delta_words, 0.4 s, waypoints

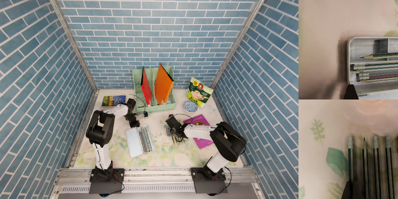R 173 866 415, -9 88 47, 99 0 17, 6. L -74 845 440, 39 92 -5, 31 -18 -93, 0. Camera 885, 1 77 64, 100 -1 0

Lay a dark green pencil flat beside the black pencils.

R right 1 down 1 near 1 tipaway 0 close 6 L left 3 down 10 near 3 tipnear 1 tipleft 1
